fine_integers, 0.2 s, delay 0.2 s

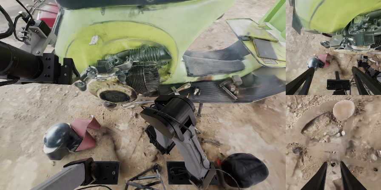R 183 -95 28, 37 -3 -93, -9 -100 0, 34. L 272 256 505, 48 1 -88, 0 -100 -1, 92. Camera 61 7 747, 51 -1 -86, 0 -100 1
18271,-9543,2806,30646,-1382,5930,3405,27216,25605,50452,-30294,-9,-7801,9200

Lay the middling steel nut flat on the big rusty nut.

17825,-9677,1405,30441,-1125,5590,3372,27213,25602,50454,-30294,-7,-7801,9200
